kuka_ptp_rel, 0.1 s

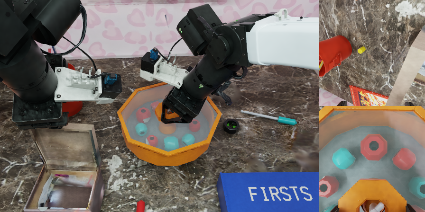R joints 31 108 85 -41 -15 -27, 366 -34 119, 22 45 -87, 88 -47 -1, 58. L joints -32 82 82 -69 -15 56, 285 174 215, 42 3 -91, -91 -6 -42, 55. Camera -56 19 543, 71 -4 -70, -6 -100 0

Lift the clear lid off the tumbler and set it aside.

R: PTP_REL {A1 0.04, A2 0.01, A3 0.50, A4 -0.33, A5 0.12, A6 0.12}
R: GRIP(47.1)
L: GRIP(56.0)
